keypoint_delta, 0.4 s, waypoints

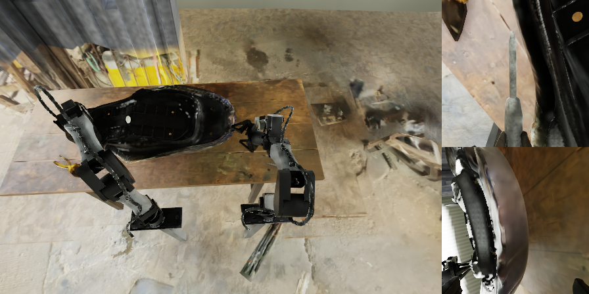R 75 854 501, -75 48 46, 40 88 -27, 93. L -480 822 413, -16 99 3, 52 6 85, 12. Camera 989, 0 89 46, 100 0 0

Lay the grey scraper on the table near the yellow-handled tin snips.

R474516516499496502503504500 L487571444493500494514503510
